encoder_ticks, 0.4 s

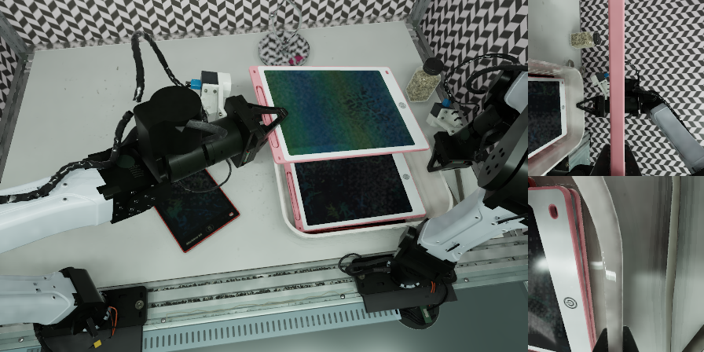R joints -38 90 57 -63 -10 -39, 198 -420 62, 2 22 -98, -1 -98 -22, 7. L joints -59 74 49 14 3 -81, 213 -72 278, 45 -87 -21, -2 -24 97, 6. Camera -109 -5 704, 46 -6 -89, -13 -99 0
1610,3068,2693,1328,1929,1610,7,1373,2891,2606,2211,2081,1127,6

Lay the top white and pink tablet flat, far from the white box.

1608,3078,2674,1314,1945,1609,0,1465,2781,2521,2137,2055,1116,0
